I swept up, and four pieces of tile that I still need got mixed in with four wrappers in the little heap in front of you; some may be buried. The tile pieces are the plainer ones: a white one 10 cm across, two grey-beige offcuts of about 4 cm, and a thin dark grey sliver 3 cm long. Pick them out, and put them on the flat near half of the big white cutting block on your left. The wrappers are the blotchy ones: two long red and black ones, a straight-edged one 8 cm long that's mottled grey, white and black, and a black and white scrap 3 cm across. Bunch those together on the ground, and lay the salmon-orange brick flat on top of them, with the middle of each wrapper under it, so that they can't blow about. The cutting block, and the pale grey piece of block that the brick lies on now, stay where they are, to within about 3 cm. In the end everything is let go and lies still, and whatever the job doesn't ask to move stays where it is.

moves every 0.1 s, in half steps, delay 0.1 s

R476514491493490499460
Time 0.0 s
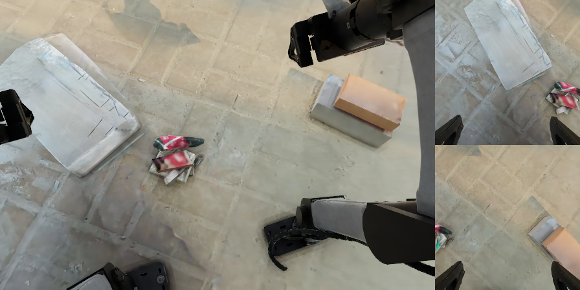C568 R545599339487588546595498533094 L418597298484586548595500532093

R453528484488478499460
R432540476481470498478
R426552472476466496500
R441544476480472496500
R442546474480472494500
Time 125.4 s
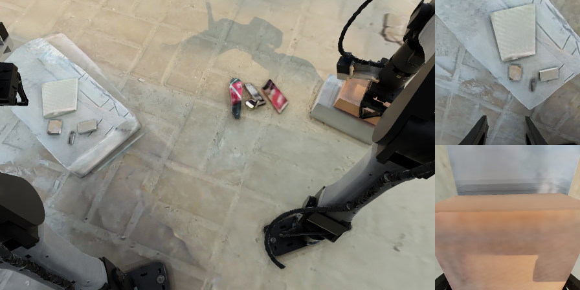C568 R596651342500600500548500588093 L403621321493599515600507504040

R498504501
R498504501
R498504501
R498504501
R498504501
R497504499
R497504499
R497504499
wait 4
R500502500498500501460
R500502500498500501460
R499502498498500501460
R500502500498500501460
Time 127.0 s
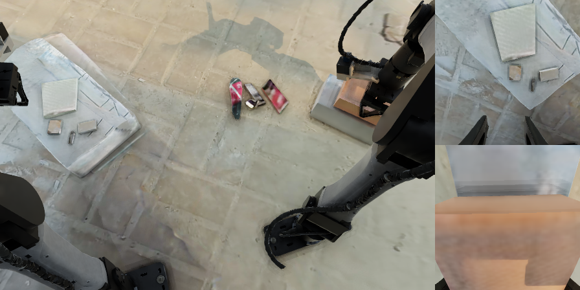C568 R595652342499600500548500588083 L403621321493599515600507504040

R500502500498500501460
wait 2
R500476500
R500448500498498501490
R478432505498486501490
R456418514502474499490
R432430520504470500490
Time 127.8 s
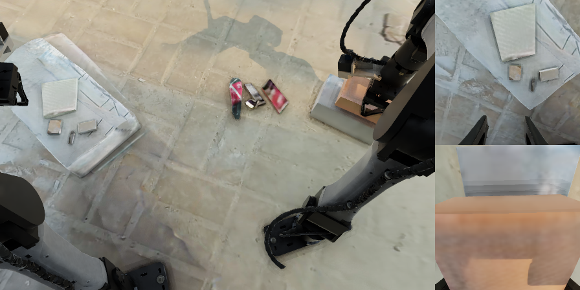C568 R595649342498600498546503589083 L403621321493599515600507504040

R411446523504470500490
R404454522506474499490
R433454513508486498490
R438454513510488498490
R431454514510488498490
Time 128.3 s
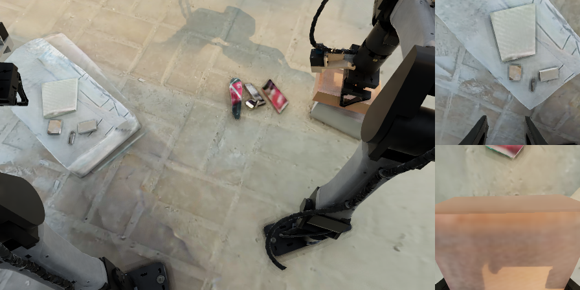C568 R578647347496600496527505596083 L403621321493599515600507504040

R422454516509486496490
R435454512509488496490
R434454515510488498490
R433454517511488499490
R425454523512486497490
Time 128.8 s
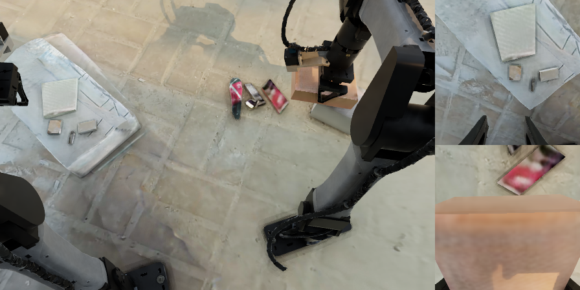C568 R565646350496600495516506599083 L403621321493599515600507504040

R437456522512488497490
R434460524511488499490
R434464524509488500490
R426468530506486499490
R439470526506490499490
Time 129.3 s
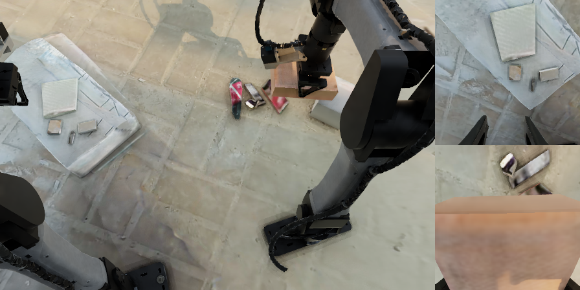C568 R551644353496600497504503600083 L403621321493599515600507504040

R433474526507488501490
R429476523507488501490
R421478529507484501490
R435476525507488501490
R446500520508484503490
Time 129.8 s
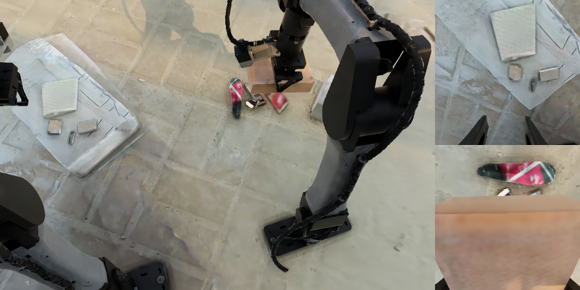C568 R539645357496600496493504600083 L403621321493599515600507504040

R456522515506480504490
R464536518508478503490
R473552517507476501490
R479558516508474503490
R483544516511482504490
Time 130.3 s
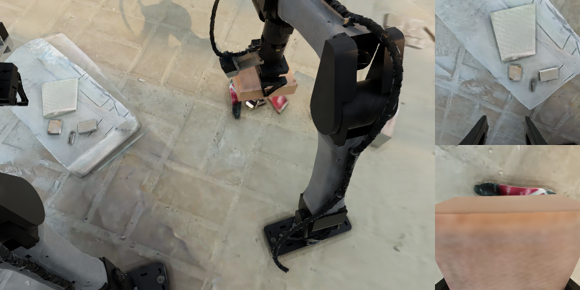C568 R530655357496600494479505598083 L403621321493599515600507504040

R488528521511488504490
R488516523512494503490
R488512523512496503490
R490516516511498504490
R491518513508498503490
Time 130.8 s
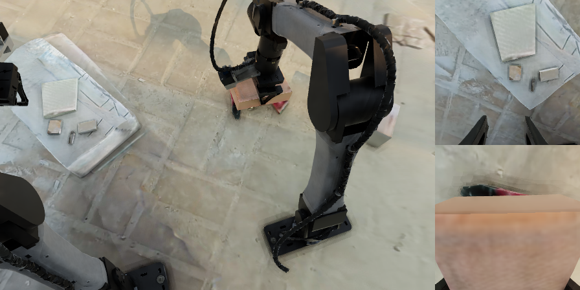C568 R530664358496600495474504596083 L403621321493599515600507504040

R491508513508498503490
R491506513507498501490
R492504510505498502514
R492502510505498502511
R492502510505498502510
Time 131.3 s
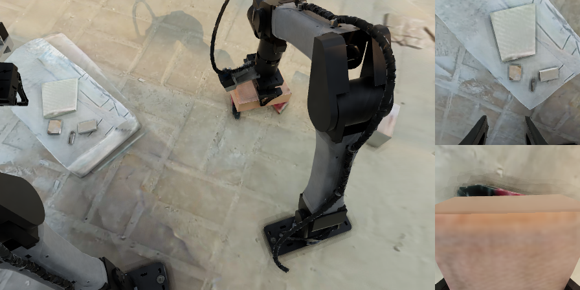C568 R529665358496600496473503596088 L403621321493599515600507504040

R494502505
R493502503
R495502502
R495502502
R495502502
R495476502
R497448503
R500418504
R502394504
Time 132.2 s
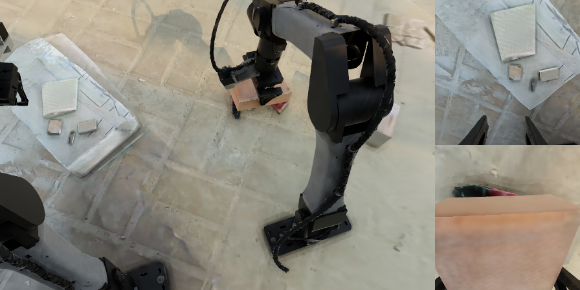C568 R529664359495600497473502596093 L403621321493599515600507504040

R511368504505500496500
R519348502506500493500
R524358489505500491500
R530380475501500488500
R528430465494500487500
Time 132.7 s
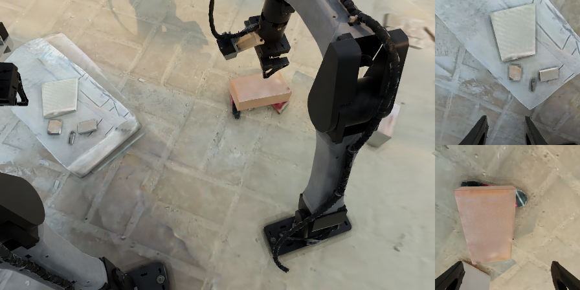C568 R528640365494600505472494596093 L403621321493599515600507504040

R525464469492502488500
R521484475491502491500
R519488483495502494500
R517486488498502495500
R514486492
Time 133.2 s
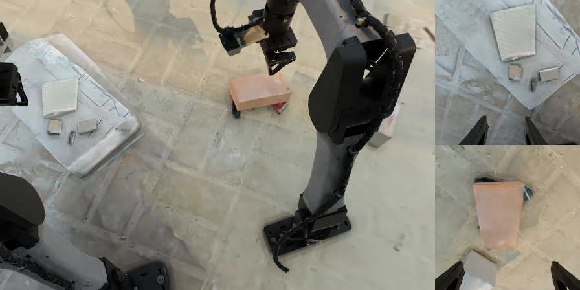C568 R530635362497600502472497596093 L403621321493599515600507504040

R514486492
R515486493
R515486493
R515486493
R515486493
R515486493
R515486493
R515486493
R515486493
R513486494
R510488498
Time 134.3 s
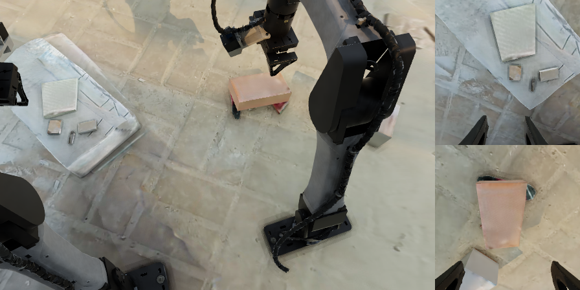C568 R531634361498600501472499596093 L403621321493599515600507504040

R505492498
R502492499
R502492499
R502492499
R502492499
R500492500
R500492500
R500492500
R500494500
R500494500
R500496500
hold
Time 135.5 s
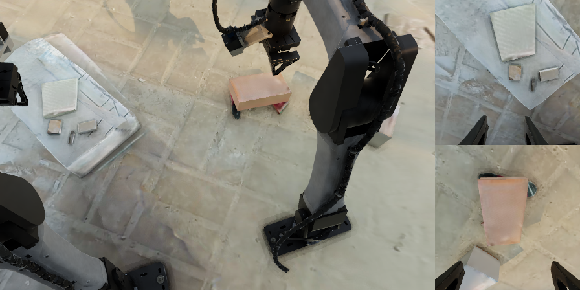C568 R532634361499600501472499596093 L403621321493599515600507504040

hold
hold
hold
hold
hold
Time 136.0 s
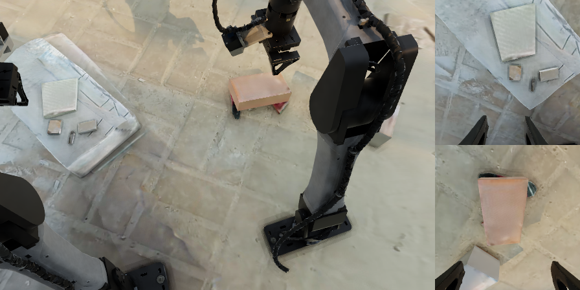C568 R532633361499600501472499596093 L403621321493599515600507504040

hold
hold
hold
hold
hold
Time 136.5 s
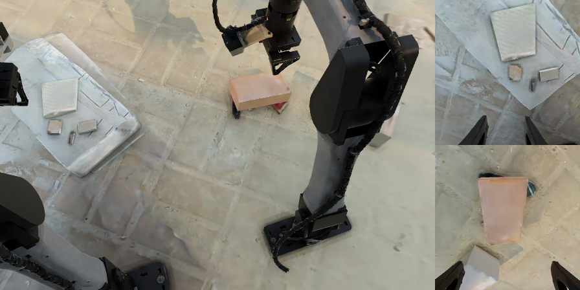C568 R532633361499600502472498596093 L403621321493599515600507504040

done
